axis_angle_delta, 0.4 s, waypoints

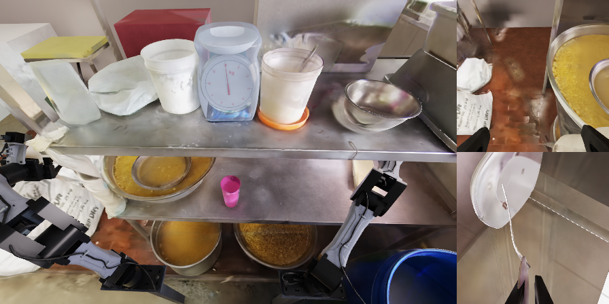R 546 -806 164, 60 -73 -33, 53 5 85, 11. L 273 584 324, 85 1 -53, 0 -100 -1, 92. Camera -117 -51 810, 67 4 -74, 4 -100 -3

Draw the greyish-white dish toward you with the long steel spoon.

right position: -1.2 -1.1 -4.6; rotation: -0.12 -0.98 -0.16 1.1; gripper: 0.0
left position: 0.0 0.0 0.0
